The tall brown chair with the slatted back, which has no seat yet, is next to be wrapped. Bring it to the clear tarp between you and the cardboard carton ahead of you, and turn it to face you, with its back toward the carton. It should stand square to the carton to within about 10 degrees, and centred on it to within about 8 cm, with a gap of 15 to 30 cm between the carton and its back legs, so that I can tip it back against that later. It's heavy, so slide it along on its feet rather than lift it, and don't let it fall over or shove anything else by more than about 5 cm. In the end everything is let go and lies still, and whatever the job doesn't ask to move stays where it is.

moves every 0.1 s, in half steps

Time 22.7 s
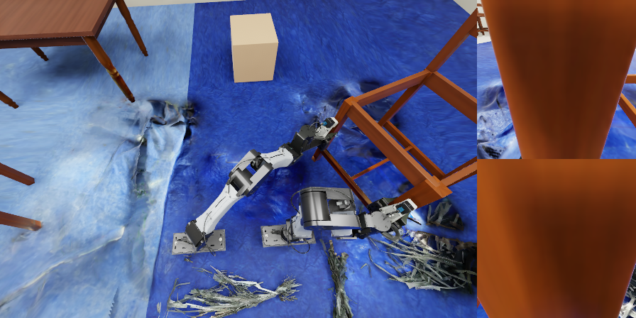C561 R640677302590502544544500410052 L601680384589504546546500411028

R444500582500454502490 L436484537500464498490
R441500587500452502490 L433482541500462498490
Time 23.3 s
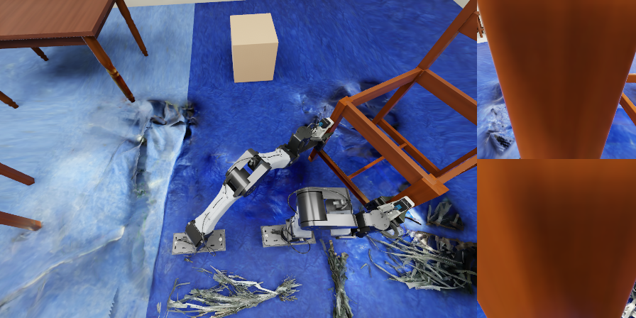C561 R638677304589502546546499411051 L596680384586505550550500414028

R431500595504446501490 L425482549501462496490
R427500598505444503490 L419482551501460496490
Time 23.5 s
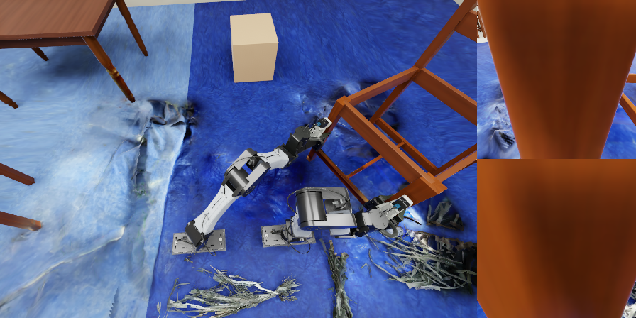C561 R637677305588502547547499412050 L593680384585505552552500414028

R426500600505444503490 L415482551501458496490
R424500603505442503490 L409482553501458496490
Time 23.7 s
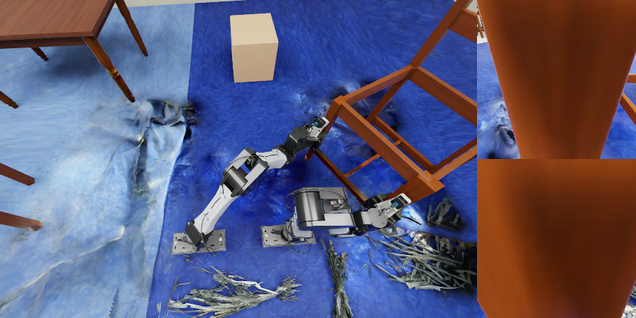C561 R636677307587502549549498413050 L591680385584505554554500416028

R422500603505442503490 L405482554501456496490
R419500606505440503490 L399482553501454496490
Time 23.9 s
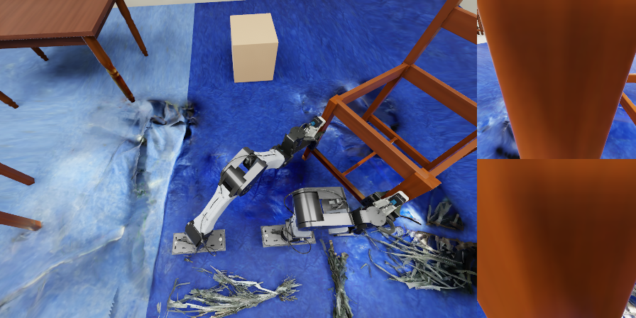C561 R635677309586502552552498414050 L587680386582505556556500417028

R415500607505440503490 L395482554501454496490
R413500609505440503490 L389482553501452496490
